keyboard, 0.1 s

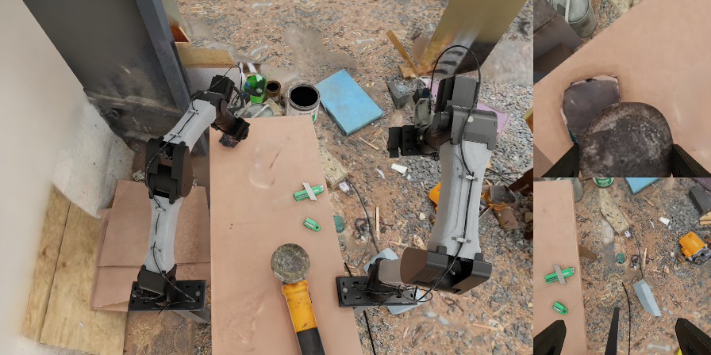R 324 656 450, -1 89 46, 100 1 1, 92. L -125 898 684, 23 93 29, 82 -3 -56, 73. Camera 967, -2 87 49, 100 2 0

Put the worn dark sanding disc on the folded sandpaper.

L> a1 f7 w1 q1 x20
